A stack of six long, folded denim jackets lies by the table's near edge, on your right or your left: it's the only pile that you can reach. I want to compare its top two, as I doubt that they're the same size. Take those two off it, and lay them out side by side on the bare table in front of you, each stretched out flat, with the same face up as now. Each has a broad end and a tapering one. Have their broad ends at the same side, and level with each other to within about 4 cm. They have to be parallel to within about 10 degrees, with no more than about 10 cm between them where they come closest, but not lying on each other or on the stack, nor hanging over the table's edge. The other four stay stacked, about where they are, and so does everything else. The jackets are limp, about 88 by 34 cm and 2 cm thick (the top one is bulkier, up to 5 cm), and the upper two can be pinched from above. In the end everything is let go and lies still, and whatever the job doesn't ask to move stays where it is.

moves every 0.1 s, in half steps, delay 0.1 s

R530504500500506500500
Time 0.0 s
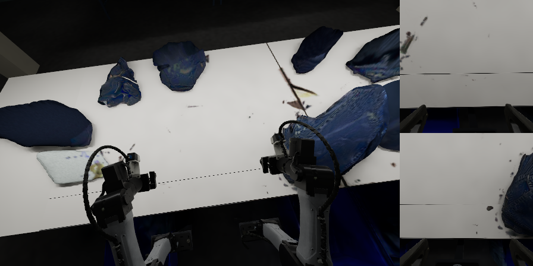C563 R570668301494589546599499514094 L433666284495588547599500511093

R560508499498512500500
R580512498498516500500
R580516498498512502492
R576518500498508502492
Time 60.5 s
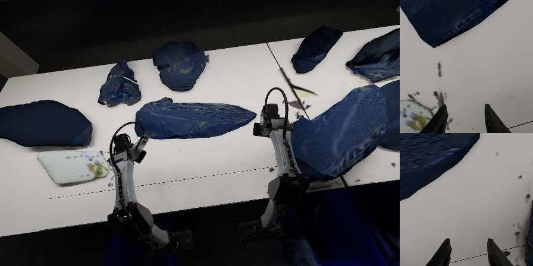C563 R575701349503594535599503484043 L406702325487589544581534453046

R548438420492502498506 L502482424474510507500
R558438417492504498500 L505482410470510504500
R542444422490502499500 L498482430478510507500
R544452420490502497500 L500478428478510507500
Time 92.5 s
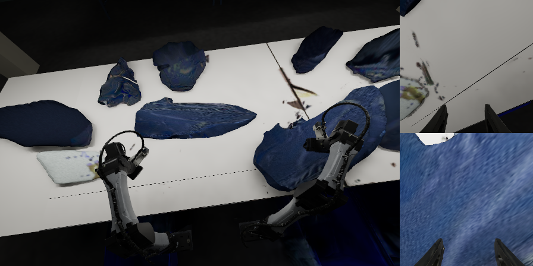C563 R636702327507595530599497487059 L409693300489597522578522442046

R492538506490502501500
R492532506492502502500
R492528504492502502500
R490524501492504502500
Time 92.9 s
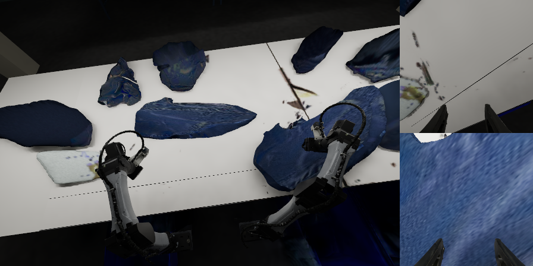C563 R636705328506596529599497487059 L409693300489597522578522442046

R490520499494504502500
R490516499494502502500
R490516497494502502500
R490516497494502502500
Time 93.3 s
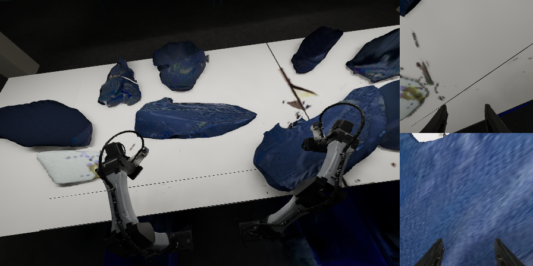C563 R636705328507596528599497487059 L409693300489597522578522442046

R490514497494502502500
R494512498
R498506498
R500504496
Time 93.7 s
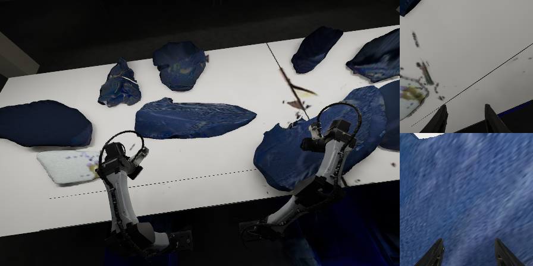C563 R635707328506596526599497486059 L409693300489597522578522442046

hold
hold
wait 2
R500506498492500496500
R500512496484500493500
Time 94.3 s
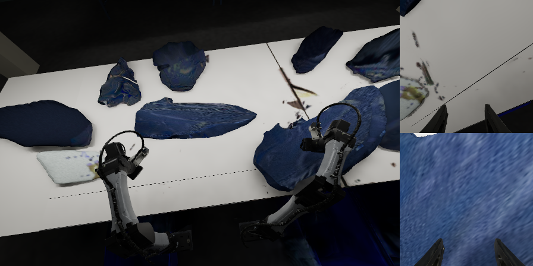C563 R635707328507596526599497486059 L409693300489597522578522442046

R500518498480500491500
R500518500481500489500
R502512498489502489500
R504506498494502492500
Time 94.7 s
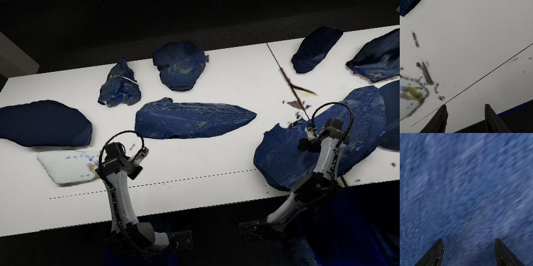C563 R635712327509598516599493487059 L409693300489597522578522442046

R506504498
R506508500
R506508504
R504508504
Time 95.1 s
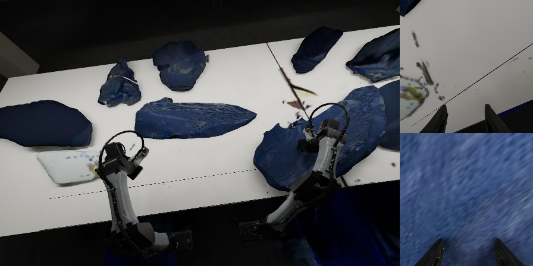C563 R635714326511599513599491487059 L409693300489597522578522442046

R504506504
R504504506
R504504504
R504504504
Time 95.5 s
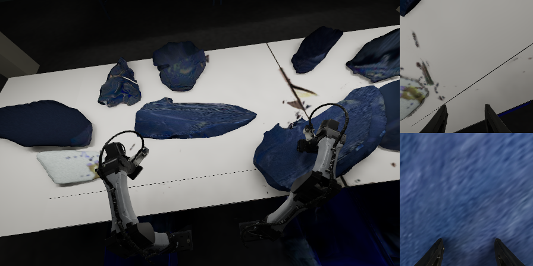C563 R635714326512598514599490487059 L409693300489597522578522442046

R504504504
R504504504
R504504504
R504504504
R504504504
R504504504
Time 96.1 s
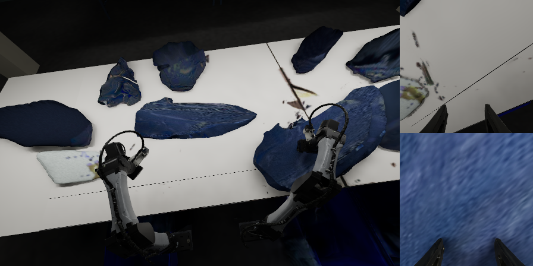C563 R635714326512598514599490487059 L409693300489597522578522442046

R504504504
R504504504
R504504504
R504504504502500500494
R504506504502500500494
R504508504500500500486
R502508502500500500490
R502508500500500500484
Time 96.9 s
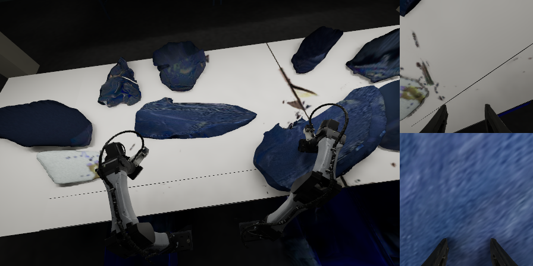C563 R635714327513598515599490486047 L409693300489597522578522442046

R500510500498500502489
R500510498498500502482
R500510496498500502487
R500510494496500502481
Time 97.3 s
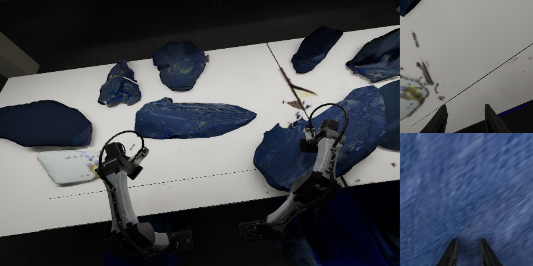C563 R635715328513598517599490486026 L409693300489597522578522442046

R500510494496500502487
R502508494496500500482
R504508494496500500486
R504508494496500500487
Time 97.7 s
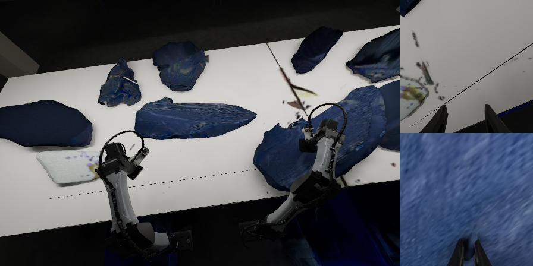C563 R634715328512598516599490487014 L409693300489597522578522442046

R504508494496500500487
R504508494
R504508494
R504508494
R504508496
R504506496
R504506496
R504506496
R504506496
R504506496
R504506496
R504506494
R504506496
R504506496
R502504498498512500490
R500502502498524500490
R500500500498534500490
R500500500496540500490
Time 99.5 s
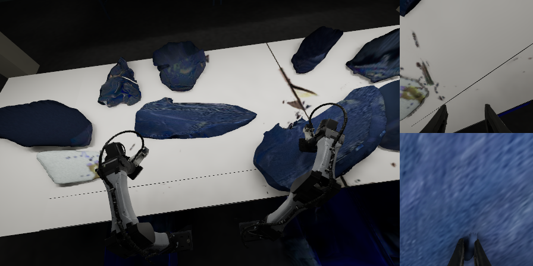C563 R634715328512598516598491482013 L409693300489597522578522442046

R500500500498532500490
R500500500498522500490
R498500500498514500490
R498500500498510500490
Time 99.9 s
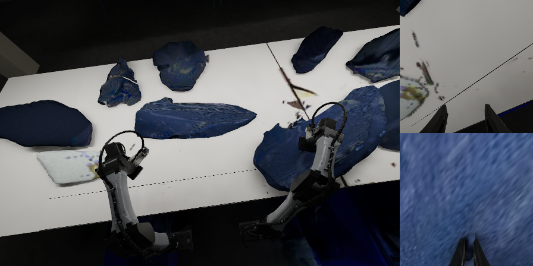C563 R634715328514598513595490470011 L409693300489597522578522442046

R498500500498508500490
hold
hold
R490490497500508500490 L493494486500496500500
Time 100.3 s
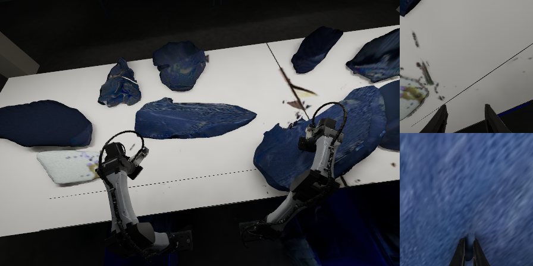C563 R634715328514598513594490469011 L409693300489597522578522442046

R482478495498510500490 L483488473502492502500
R466472492500510500490 L478482461502488502500
R455464488500512502490 L476476453504486504500
R433464482502512506490 L479466451506486506500
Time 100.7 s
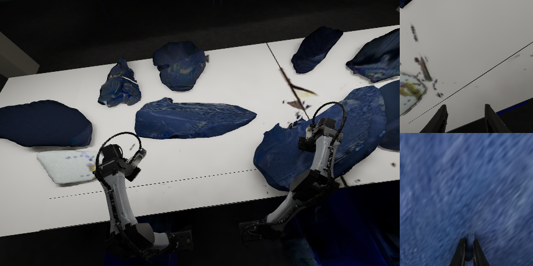C563 R634715328516598512593489466011 L406693297488597521581522445046

R409462477501510510490 L481464449506488506500
R381462470501508516490 L479468449504488506500
R358462464499506524490 L479472449502486506500
R350460462499506526490 L479476449502488506500
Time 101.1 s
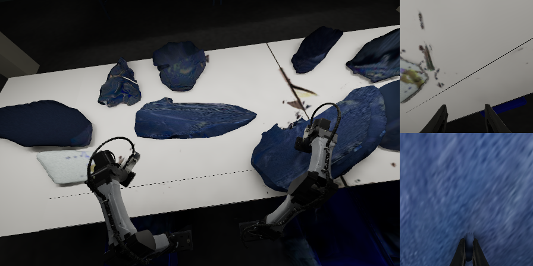C563 R630715327520597513591486460010 L402689290485596523584525452046

R350458460501504528490 L481474449502488506500
R348458460503504528491 L479472447502488506500
R346460460503504528491 L481472449502488506500
R370460465501500528491 L488480461502492506500
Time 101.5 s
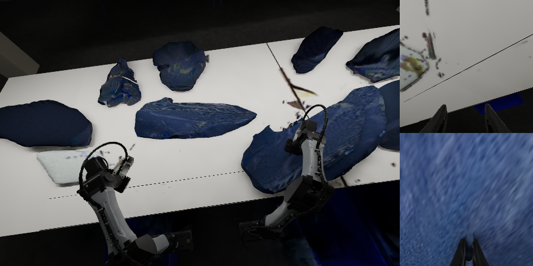C563 R615715324517598512589490455010 L398686284481595523587527459046

R370466465501500528491 L490482461502494506500
R366472463499500526491 L488480461500494506500
R370472461499498526491 L488480465502494506500
R360472461499498526491 L488478463502494506500
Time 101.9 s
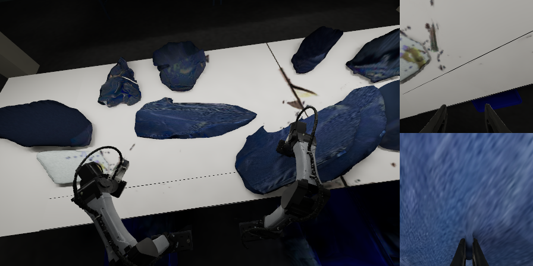C563 R604715322515598512587492452010 L396684279479595523589528464046

R362470461499500524491 L488476463502494506500
R374468459499500522491 L488478463502494506500
R370470459499502522491 L488478463502492506500
R370472459499502522491 L488476463502492506500
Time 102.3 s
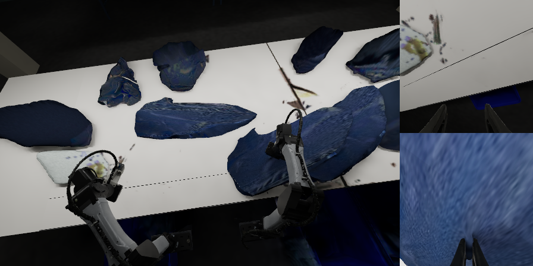C563 R591717320512599510587494451010 L393682274477595523590530468046

R380470462501502522491 L490476465502494506500
R376472461501504522491 L490474463502494506500
R374472463501506522491 L488472465504494506500
R384470466501506522491 L490472467504494506500
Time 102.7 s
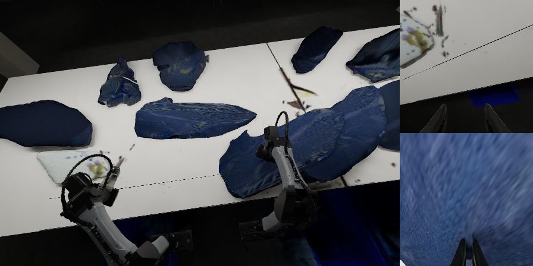C563 R578719317511599509587495450010 L390681269475594522591531472046

R380470466503506522491 L495474480504498506500
R380470466503508522491 L503476490504500506500
R388468468505508522491 L504478496504502506500
R381470470505508522491 L504478498504502506500
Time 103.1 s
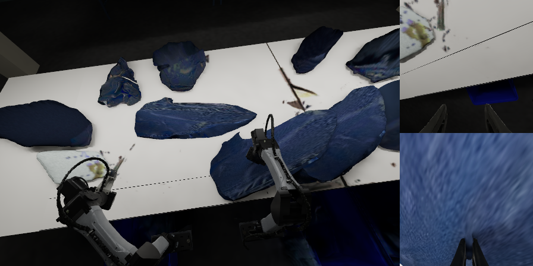C563 R565721314510599506586495449010 L389680266474594521592531475046

R381470472505510522491 L504478498504502506500
R389466476507510520491 L504478498504502506500
R383468478507510522491 L502480498504502506500
R383472478507512522491 L502486500
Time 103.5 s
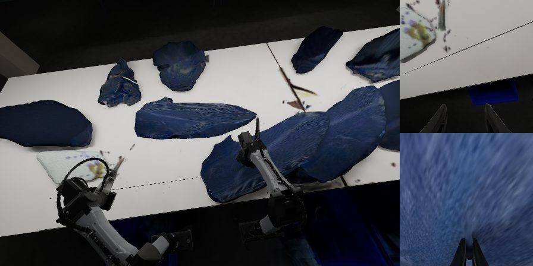C563 R553723311508600505585496447009 L389679266473594522591532475046

R393474480507510520491 L500494500
R389480480505512520491
R385484482505512520491
R393482484505512520491
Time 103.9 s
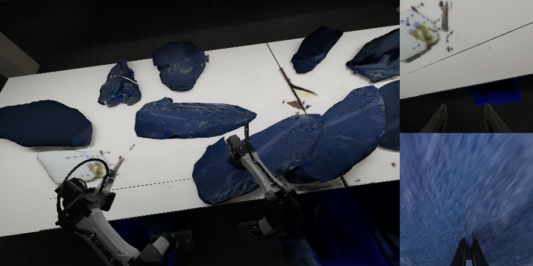C563 R541724307507600505583496445009 L389677266471593523591534475046

R387480486505512520491
R380476490507512522491
R386472496509512522491
R378472496509512522491
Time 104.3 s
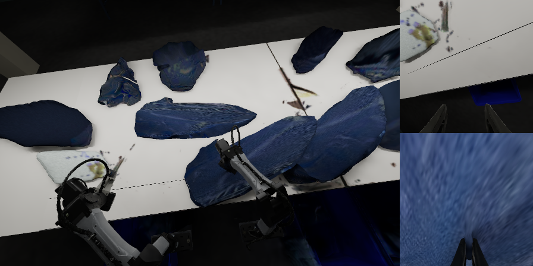C563 R530728304508600502582495442009 L389677266471593523590534475046

R374470495509514524492
R380470498509512524492
R378470496509512524492
R378468496509512522492
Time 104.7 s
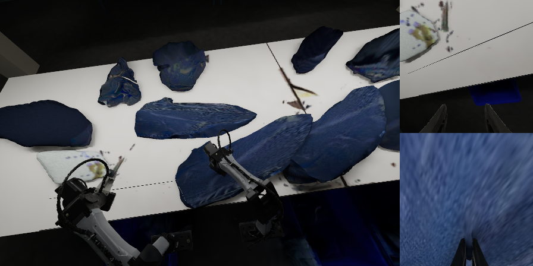C563 R517731302507600502580496440009 L389677266471593523590534475046

R388464498509512521492
R386460496509512521492
R384458492509510522492
R394458490507508520492
